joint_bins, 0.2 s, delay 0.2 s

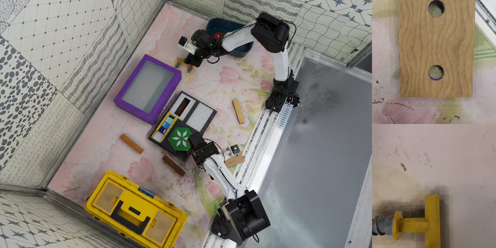R joints 2 114 60 3 -8 5, 472 -263 16, 61 16 -77, 5 -98 -17, 10. L joints -37 79 46 -58 17 96, 135 141 69, -22 -25 -94, -75 66 0, 86. Camera 158 376 1189, 14 -28 -95, -89 -45 0

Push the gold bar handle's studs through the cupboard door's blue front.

128 128 128 128 128 128 0 128 128 128 128 128 128 253
